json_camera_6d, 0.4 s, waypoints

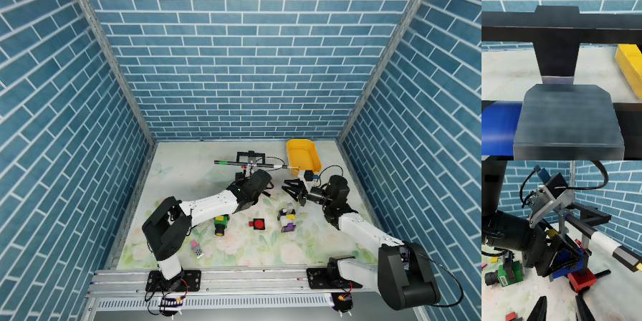R 180 98 785, -90 -27 35, 43 -70 57, 27. L 48 62 862, 8 -38 92, 100 4 -7, 83. Camera 877, 1 -64 -77
{"right": {"position": [0.180, 0.098, 0.785], "rotation": [-0.089, -0.666, -0.740, 0.430, -0.696, 0.575], "gripper": 0.027}, "left": {"position": [0.048, 0.062, 0.862], "rotation": [0.007, -0.926, -0.379, 0.997, 0.035, -0.068], "gripper": 0.083}}

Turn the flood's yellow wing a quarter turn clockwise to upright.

{"right": {"position": [0.180, 0.099, 0.785], "rotation": [-0.090, -0.666, -0.741, 0.428, -0.697, 0.575], "gripper": 0.027}, "left": {"position": [0.044, 0.070, 0.860], "rotation": [0.022, -0.932, -0.361, 0.997, 0.045, -0.055], "gripper": 0.084}}
